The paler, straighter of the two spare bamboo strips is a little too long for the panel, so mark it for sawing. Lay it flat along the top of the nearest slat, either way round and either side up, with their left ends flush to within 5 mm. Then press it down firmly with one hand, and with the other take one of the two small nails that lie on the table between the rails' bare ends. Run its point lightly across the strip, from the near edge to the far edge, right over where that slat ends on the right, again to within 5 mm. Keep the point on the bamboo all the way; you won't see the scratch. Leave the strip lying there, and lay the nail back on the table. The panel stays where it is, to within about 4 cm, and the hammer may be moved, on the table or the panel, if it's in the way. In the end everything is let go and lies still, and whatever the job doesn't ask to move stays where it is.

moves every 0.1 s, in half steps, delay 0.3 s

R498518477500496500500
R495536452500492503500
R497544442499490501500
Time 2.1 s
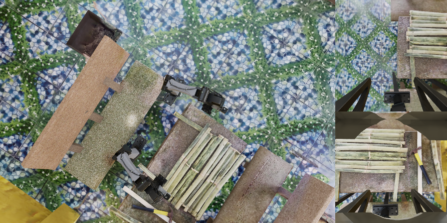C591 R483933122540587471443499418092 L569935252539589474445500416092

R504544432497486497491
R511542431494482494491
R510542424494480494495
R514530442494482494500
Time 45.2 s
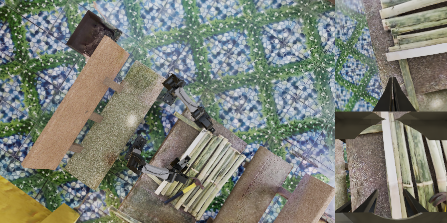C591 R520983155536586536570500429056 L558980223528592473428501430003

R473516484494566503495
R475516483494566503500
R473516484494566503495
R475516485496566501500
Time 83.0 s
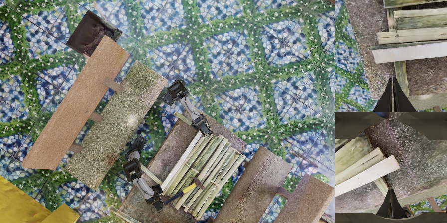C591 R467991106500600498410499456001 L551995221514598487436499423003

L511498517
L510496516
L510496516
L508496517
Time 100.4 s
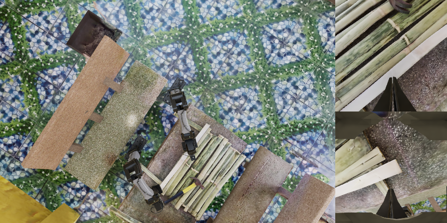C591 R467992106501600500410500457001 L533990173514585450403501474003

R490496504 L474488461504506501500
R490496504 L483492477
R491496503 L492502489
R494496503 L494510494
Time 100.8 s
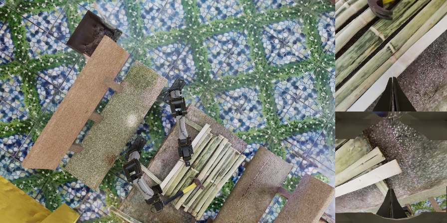C591 R467992106501600500410500457001 L526991164510586449402501482003

L496514496504500501500
L496514493
L497510491
L495508489
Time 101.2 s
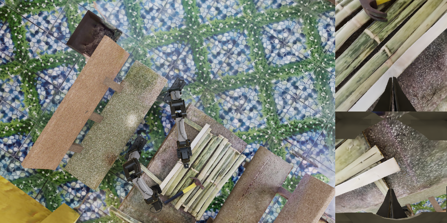C591 R466991106501600499409500458001 L524992161509587451401501484003

L496508487
L496506487
L499504490
L500500492
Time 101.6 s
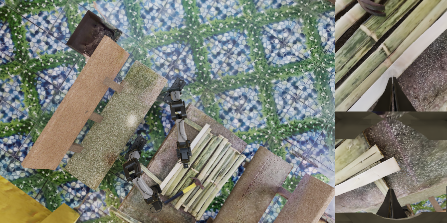C591 R466991106501600499409500458001 L523995161508588452401501484003

L502498493
L501500496
L501500496
L501500496
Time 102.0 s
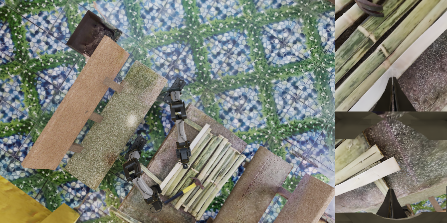C591 R466991106501600499409500458001 L523996160508587452401501485003

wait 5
L501496496
L500496497
L501494496
L500494497
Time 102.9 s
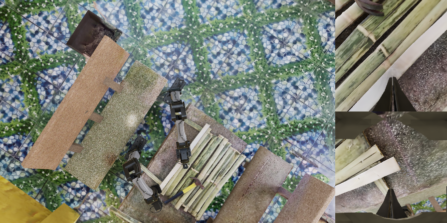C591 R466991106501600499409500458001 L523996160508587452401501485003

L500496497
L500496497
L500496497
L500496497
L500496497
L500496497
L500496497
L501496496
L501496496
L501496499
L503502497
L504508496503500500500
L504516496
L504520496506500500500
L506516494
L506516494504500501500
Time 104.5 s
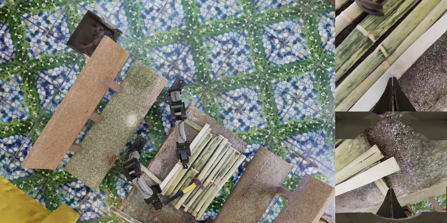C591 R466991106501600499409500458001 L523997160508588452401500484003

L506526506510500502500
L503536517513500502500
L502550531518498502500
L499560540524500502500
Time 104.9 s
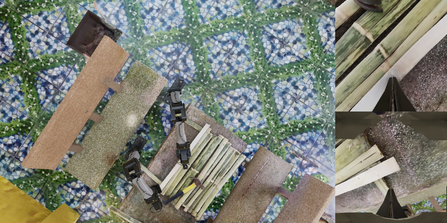C591 R466991106501600499409500458001 L523999159508588453401500484003

L501562541525500503500
L499570548528500503500
L498576552530500505500
L498582558532500505500
L498586561534500503500
L498590564535498505500
L496596568538498505500
L496596568538500505500
L496596568535500505500
L496596571534500503500
L496596571531500503500
L496596571530500505500
L496598573528500503500
L496596573528500503500
L496598573531498503500
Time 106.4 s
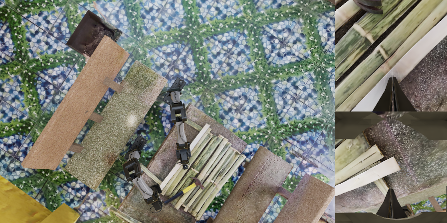C591 R466991106501600499409500458001 L523999159508587452401500484003

L496596571534498503500
L496598573537500503500
L496598573538500505500
L496598573538500505500
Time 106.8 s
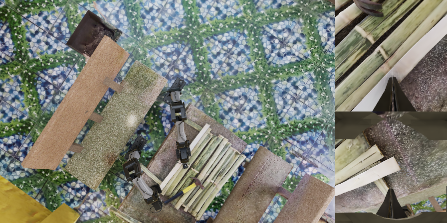C591 R466991106501600499409500458001 L523999159508585448401500484003

L495598572538500505500
L496598573538500505500
L496598573538500505500
R507502493 L496602576538498505500
R516502488500496500500 L494604581541498505500
R516502488 L494604581541498505500
R520504483 L494604581541500505500
R522504479 L494604581541500505500
R526506478 L494604581541500505500
R526508478501496499500 L494604581540500506500
R527510479 L494604581540500506500
R527510479 L494604581541498505500
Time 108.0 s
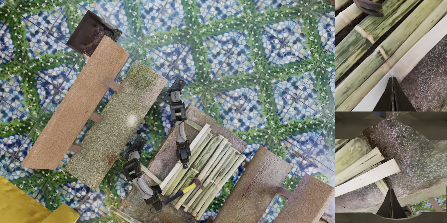C591 R467991105501600498409501457001 L523999159508585448401500484003

R524510482 L496604579541498505500
R520508486 L496604579541498505500
R516508488 L494604581541500505500
R516506488 L494604581541500505500
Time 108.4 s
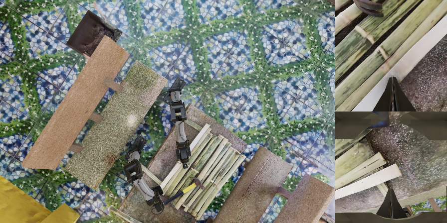C591 R469991103501600498410501457001 L523999159508585448401500484003

R516506488 L494604581541500505500
R516508488 L494604581541500505500
R514508489 L494604581541500505500
R514508489 L494604581541498505500
R514508489 L494604581541500505500
R514508489 L494604581541500505500
R514508489 L494604581541500505500
R511508492 L494604581541500505500
R511506495 L494604581541500505500
R510504493 L494604581541500505500
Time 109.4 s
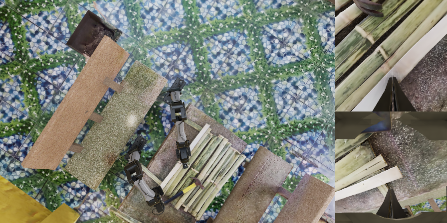C591 R470991103501600498410501456001 L523999159508585448401500484003

R510504493 L494604581541500505500
R510504493 L494604581541498505500
R510504493 L494604581541500505500
R509504494 L494604581541500505500
R507504496 L494604581541500505500
R504504499 L494604581541498505500
R504502499 L494604581541500505500
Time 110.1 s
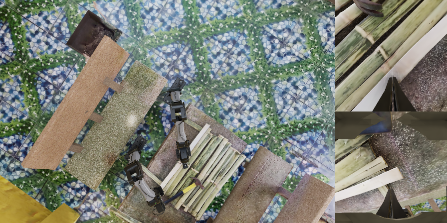C591 R470992102501600499410501456001 L523999159508585448401500484003

R504502499 L494604581541500505500
R504502499 L494604581541498505500
R504502499 L494604581541500505500
R504502499 L494604581541500505500
R504502499 L494604581541500505500
R504502499 L494604581541500505500
L494604581541500505500
L494604581541500505500
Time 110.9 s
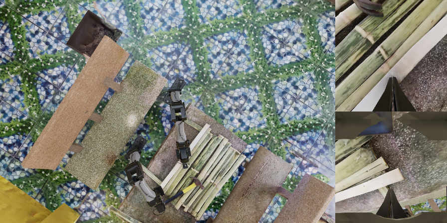C591 R471992102501600499410501456001 L523999159508585448401500484003

L494604581541500505500
L494604581541498505500
R503500497499498499500 L494604581541500505500
R506500497 L494604581541500505500
R506500497 L494604581541500505500
R503500497 L494604581541498505500
L494604581541498505500
L494604581541500505500
L494604581541500505500
